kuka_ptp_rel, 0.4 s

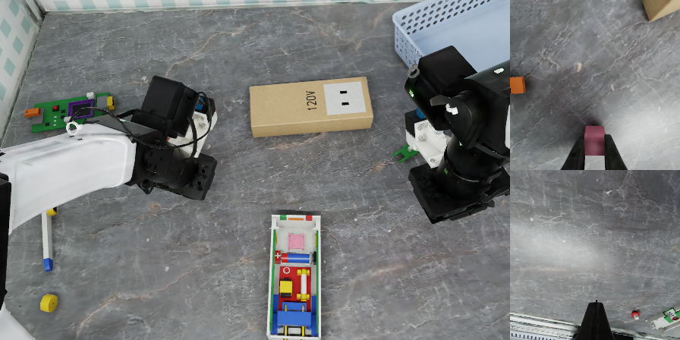R joints 27 97 73 -68 1 6, 261 -176 107, -3 -3 -100, 36 -93 2, 0. L joints -20 102 56 -24 0 0, 347 182 27, 32 -10 -94, -32 -95 0, 18. Camera -1 5 713, 47 11 -88, 6 -99 -9

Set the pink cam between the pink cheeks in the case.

R: PTP_REL {A1 -1.24, A2 -1.10, A3 -0.67, A4 -0.37, A5 0.15, A6 0.14}
L: PTP_REL {A1 -1.00, A2 -2.64, A3 2.50, A4 -5.09, A5 -0.16, A6 -1.68}
L: GRIP(10.8)
